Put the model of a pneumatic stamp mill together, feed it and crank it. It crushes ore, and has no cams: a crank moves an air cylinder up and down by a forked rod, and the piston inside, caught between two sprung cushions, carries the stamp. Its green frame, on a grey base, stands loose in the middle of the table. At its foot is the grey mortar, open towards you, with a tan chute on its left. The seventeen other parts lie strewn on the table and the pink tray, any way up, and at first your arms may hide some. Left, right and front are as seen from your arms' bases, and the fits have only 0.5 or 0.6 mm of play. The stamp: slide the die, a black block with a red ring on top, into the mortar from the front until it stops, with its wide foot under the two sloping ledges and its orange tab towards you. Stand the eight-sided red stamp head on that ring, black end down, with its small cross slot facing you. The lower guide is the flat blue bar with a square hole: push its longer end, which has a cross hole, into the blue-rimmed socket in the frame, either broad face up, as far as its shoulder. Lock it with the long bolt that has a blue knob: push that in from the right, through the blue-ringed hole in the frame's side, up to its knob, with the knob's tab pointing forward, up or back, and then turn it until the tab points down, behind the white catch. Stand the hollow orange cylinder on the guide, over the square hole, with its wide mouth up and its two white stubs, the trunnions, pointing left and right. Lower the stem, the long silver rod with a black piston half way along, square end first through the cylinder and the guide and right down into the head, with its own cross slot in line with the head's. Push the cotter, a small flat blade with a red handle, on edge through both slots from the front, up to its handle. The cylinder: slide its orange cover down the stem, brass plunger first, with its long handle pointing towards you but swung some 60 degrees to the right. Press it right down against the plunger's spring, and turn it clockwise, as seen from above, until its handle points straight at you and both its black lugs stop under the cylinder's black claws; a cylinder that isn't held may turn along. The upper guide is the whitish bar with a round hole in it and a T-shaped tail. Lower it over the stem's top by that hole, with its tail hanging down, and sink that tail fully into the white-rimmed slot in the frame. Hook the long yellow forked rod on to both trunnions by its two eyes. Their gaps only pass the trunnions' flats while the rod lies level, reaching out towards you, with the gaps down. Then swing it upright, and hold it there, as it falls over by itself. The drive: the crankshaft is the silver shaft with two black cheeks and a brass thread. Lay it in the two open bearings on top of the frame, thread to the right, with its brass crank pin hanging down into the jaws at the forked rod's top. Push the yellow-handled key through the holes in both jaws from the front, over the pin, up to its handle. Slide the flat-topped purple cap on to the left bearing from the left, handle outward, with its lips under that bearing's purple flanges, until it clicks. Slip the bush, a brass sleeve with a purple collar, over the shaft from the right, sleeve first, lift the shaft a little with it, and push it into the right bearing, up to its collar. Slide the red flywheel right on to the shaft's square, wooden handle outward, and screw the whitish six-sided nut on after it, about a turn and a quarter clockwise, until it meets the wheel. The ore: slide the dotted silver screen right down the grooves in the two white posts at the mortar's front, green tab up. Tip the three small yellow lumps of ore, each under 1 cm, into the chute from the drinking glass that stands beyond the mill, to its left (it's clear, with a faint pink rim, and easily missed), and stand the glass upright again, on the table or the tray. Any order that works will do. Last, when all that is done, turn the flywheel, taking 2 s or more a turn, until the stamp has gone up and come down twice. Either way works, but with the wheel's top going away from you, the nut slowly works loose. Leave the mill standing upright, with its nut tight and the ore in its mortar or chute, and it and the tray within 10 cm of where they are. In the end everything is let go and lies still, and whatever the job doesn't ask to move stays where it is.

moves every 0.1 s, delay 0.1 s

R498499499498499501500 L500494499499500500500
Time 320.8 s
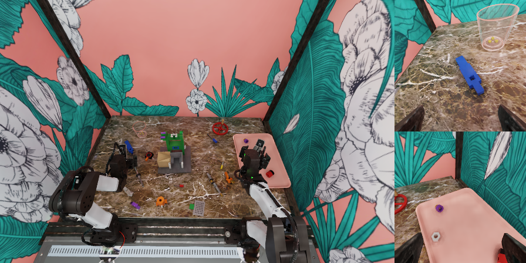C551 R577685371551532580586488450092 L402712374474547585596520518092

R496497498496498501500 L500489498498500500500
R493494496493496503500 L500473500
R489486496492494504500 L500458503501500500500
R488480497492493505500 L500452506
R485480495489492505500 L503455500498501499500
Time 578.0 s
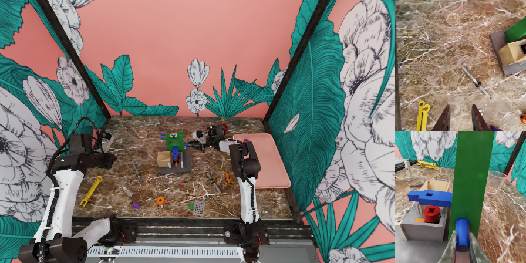C551 R487704383401516499496481598016 L407672348511584553598499480028

R499501499490499500490
R499501499493499500490
R499501499496499500490
R499501498497499500490
R499501498
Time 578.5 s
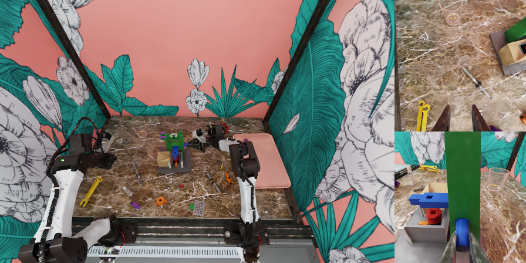C551 R487704384401516497496491600015 L407672348511584553598499480028

R499501499
R499501498
R499501498
R499501499
R499501498
R499501498
R499501498
R499501498
R499501498
R499501499
R499501499
R499501499
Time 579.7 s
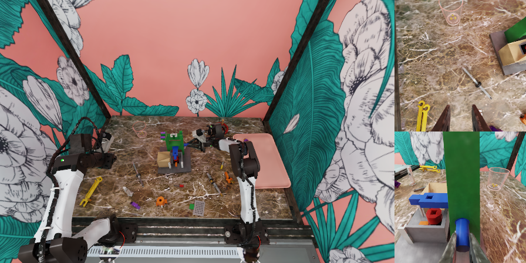C551 R487704384401516497495492600015 L407672348511584553598499480028

R499501498
hold
R499501499499500500515
R500501499500500500515
R500501499500500500513
R503502500
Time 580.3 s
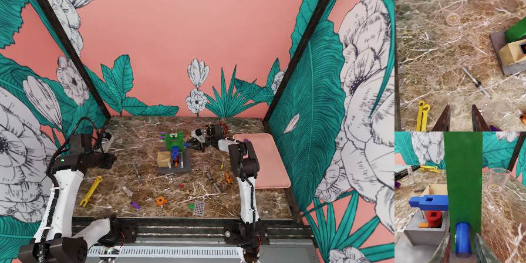C551 R485703383401516496494491599029 L407672348511584553598499480028

R508503502
R509503502
R509503502
R509503502
R509503502
R509503502
R509503502
R509503502
R509503502
R508503502
R506503501
R506503500
R505503500
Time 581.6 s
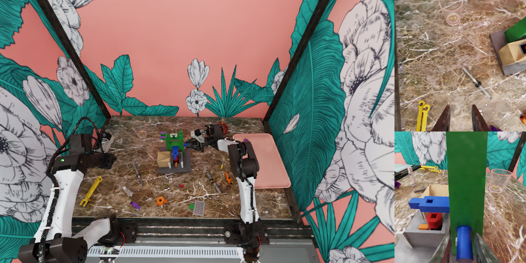C551 R485703383401516496494491599029 L407672348511584553598499480028

R505503500
R505503500
R505503500
R505503500
R505503500
R504503499
R503503498
R501503497
R500503497
R500503497
R500503497
R500503497
R500502497
R500502497
R500502497
R500502497
R506501497
R511501498
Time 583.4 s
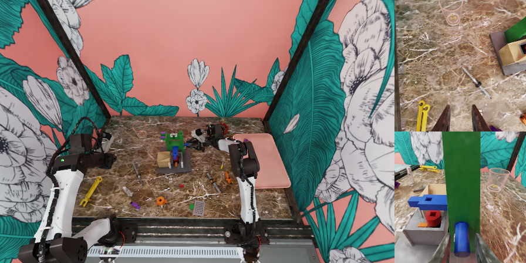C551 R486703384401516497495491600029 L407672348511584553598499480028

R518499499
R521496499
R520492499
R512489499502497502500
R508488498502497503500
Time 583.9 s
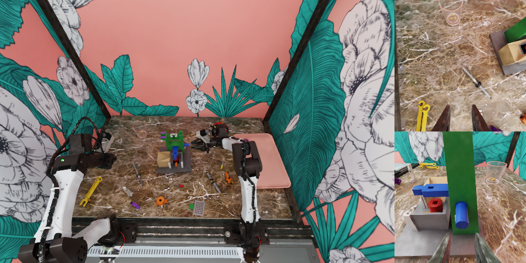C551 R493705384402518498497495600029 L407672348511584553598499480028

R506489497502497503500
R507491497501497502500
R509490499501498502500
R508489500502498503500
R507493498500498503500
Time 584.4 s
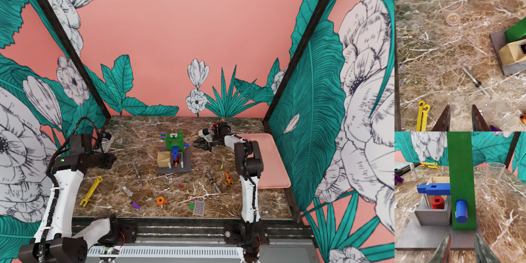C551 R497704384402519498496493600029 L407672348511584553598499480028

R506493498500498503500
R504492499501498503500
R502493499501498503500
R500494499500498503500
R499494499500498503500
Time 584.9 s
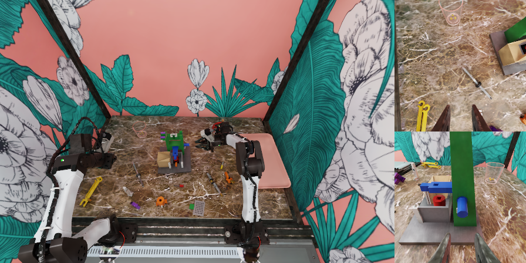C551 R499703384402519498496493600029 L407672348511584553598499480028

R499494500500498503500
R499494500500498503500
R499494500500498503500
R499494500500498503500
R499494500501498503500
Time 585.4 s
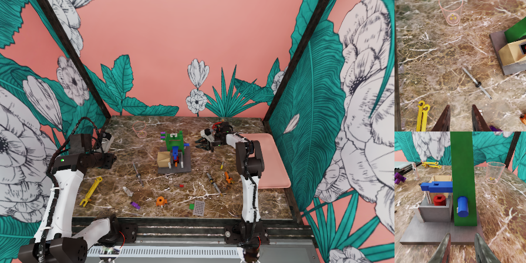C551 R499703384402519497496493600029 L407672348511584553598499480028

R499493500501499503500
R499493500500499503500
R499494499500499503500
R499494499500499503500
R499494499500499503500
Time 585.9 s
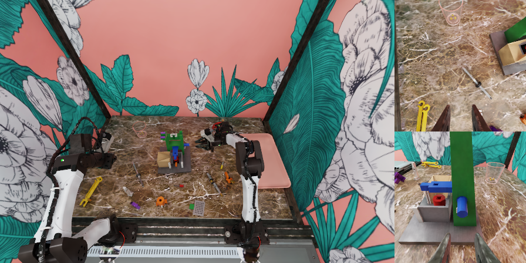C551 R499703384402519497496492600029 L407672348511584553598499480028

R499494498500498503500
R499494498499498503500
R499494498499498503500
R499494499500499503500
R499494499500499503500
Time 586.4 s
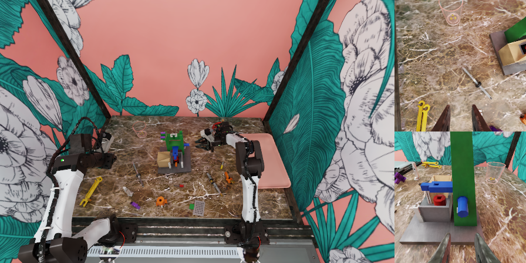C551 R499703384402519497496493600029 L407672348511584553598499480028

R499494499500499503500
R499494498500499503500
R499494498500498503500
R499495498500498503500
R499494498499498503500
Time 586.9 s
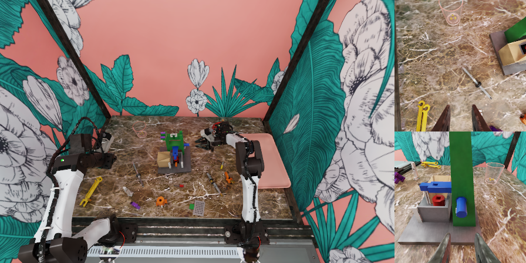C551 R499703384402519497496492600029 L407672348511584553598499480028

R499494499500499503500
R499494499500499503500
R499494499500499503500
R499494498500499503500
R499494498499499503500
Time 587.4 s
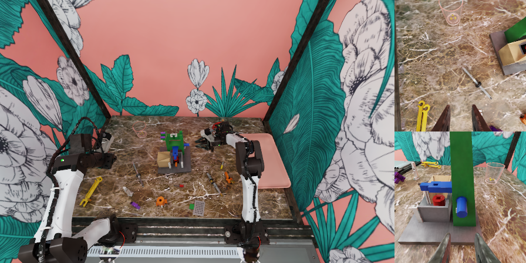C551 R499703384402519497496492600029 L407672348511584553598499480028

R499495498499498503500
R499495497499498503500
R499495497499498503500
R499494498500499503500
R499494499500499503500
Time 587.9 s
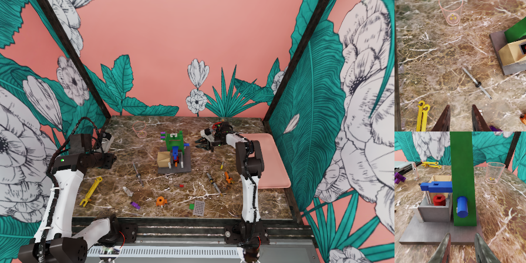C551 R499703384402519497496493600029 L407672348511584553598499480028

R503490496501501501500 L502503497497499500526
R506486493502504499500 L505505495495497501526
R515483488500510497500 L513511489488495501515
R523474488501515495500 L520517483482493500500
R530468491501519493500 L524520480478490500500
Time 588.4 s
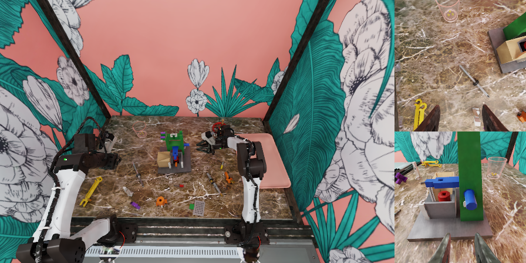C551 R501705380402521501500498600029 L410674347511587548598498480053

R533468494500522491500 L524520479476487501500
R533477490495522490500 L525519478476485501500
R531485485490522490500 L524518478476484502500
R530489483489522490500 L526517476476484500500
R530491482488521489500 L528516475476485498500
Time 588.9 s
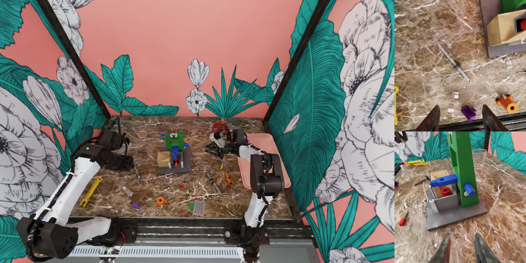C551 R513697373408533523525504597029 L424682342510597523599492488053

R524492487491517491500 L521512478481488498500
R527491486491518490500 L522514477479488498500
R531493482490520489500 L526515476477488499500
R536491477489523488500 L531518474474488499500
R537487477490524488500 L532520471472488500500
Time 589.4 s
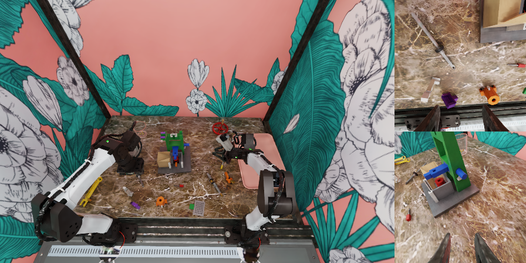C551 R523693367420547538548511587029 L435689338511599500599489502053

R536488478490523488500 L531518469471487500500
R536491478489523488500 L530517468471487501500
R535486482491522489500 L528514469472487501500
R535479486493522489500 L526512469473488501500
R529476491496518490500 L519508473477490502500
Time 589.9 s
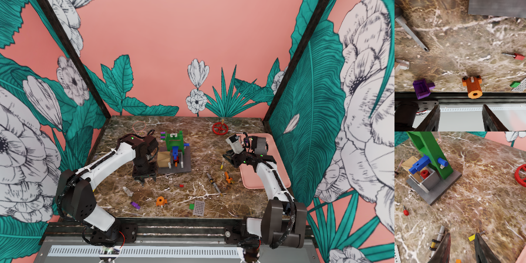C551 R535687360440561552571511570029 L448699333514595473598490516053

R530474491497518490500 L519508475478491501500
R533476487496520489500 L521509476479491501500
R537478481495523488500 L518515473479492502500
R539477479494524488500 L514521470480493503500
R539478479494523488500 L507519472486495502500
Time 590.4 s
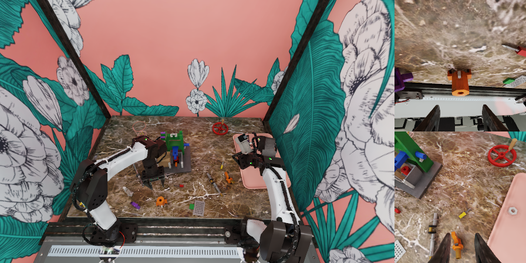C551 R546681356461571559586506551029 L457705328518588457596493525053

R536481481494521489500 L502516473491496502500
R527486486496516491500 L499509479494497502500
R522487488497514492500 L499505483495498501500
R520486490498512493500 L498501486495498501500
R519484492500511493500 L496499485495498502500
